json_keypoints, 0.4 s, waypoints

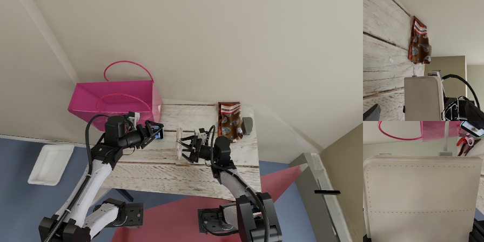R 254 -27 211, 24 97 -6, -10 -3 -99, 80. L 294 73 260, 55 -74 -39, 5 -44 90, 92. Camera -108 -47 944, 56 2 -83, 4 -100 0
{"right": {"points": [225.5, -143.6, 217.3, 259.2, -25.7, 260.6, 249.6, -29.0, 160.7]}, "left": {"points": [228.2, 162.3, 306.7, 296.2, 48.7, 309.6, 291.1, 98.1, 209.5]}}

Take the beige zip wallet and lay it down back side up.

{"right": {"points": [231.1, -137.8, 227.1, 253.8, -19.1, 271.5, 250.5, -20.4, 177.9]}, "left": {"points": [227.0, 149.6, 297.2, 291.7, 34.7, 308.7, 286.6, 75.8, 204.9]}}
